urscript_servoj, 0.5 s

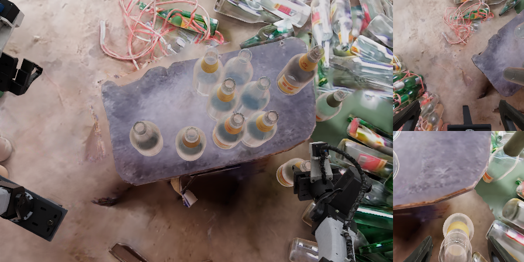R joints -7 109 49 1 -25 -33, 405 -288 8, 52 36 -77, 55 -83 -1, 66. L joints 12 78 98 -84 6 12, 278 350 313, 45 -1 -89, -2 -100 0, 93. Camera 168 -89 1078, 18 9 -98, 45 -90 0
servoj([-0.1260, 1.9029, 0.8628, 0.0133, -0.4339, -0.5832]) # right
rq_move(73) # right
servoj([0.2100, 1.3543, 1.7062, -1.4631, 0.1084, 0.2016]) # left
rq_move(0) # left

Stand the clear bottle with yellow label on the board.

servoj([-0.1243, 1.9024, 0.8712, 0.0073, -0.4325, -0.5805]) # right
rq_move(82) # right
